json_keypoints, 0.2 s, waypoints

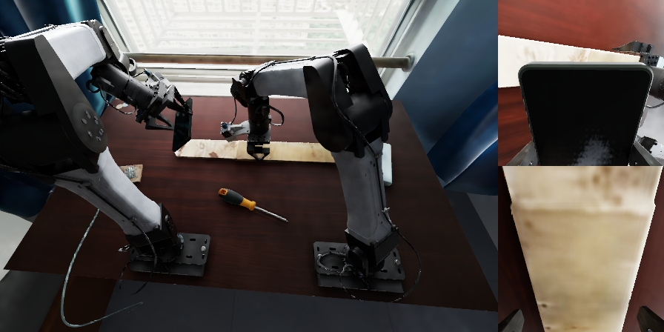R 327 16 33, -2 -3 -100, 100 -1 -2, 94. L 299 232 179, 12 -60 -79, 16 -77 61, 73. Camera -86 2 568, 53 7 -84, 7 -100 -4
{"right": {"points": [329.4, 19.8, 152.7, 269.8, 16.0, 34.1, 383.7, 15.4, 31.6]}, "left": {"points": [284.8, 304.7, 273.3, 306.6, 196.6, 207.1, 291.5, 268.4, 150.1]}}

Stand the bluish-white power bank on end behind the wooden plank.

{"right": {"points": [330.7, -15.7, 193.2, 271.0, -9.1, 74.6, 383.6, -29.4, 72.0]}, "left": {"points": [284.7, 304.6, 273.4, 303.2, 212.2, 194.7, 294.7, 252.8, 162.5]}}
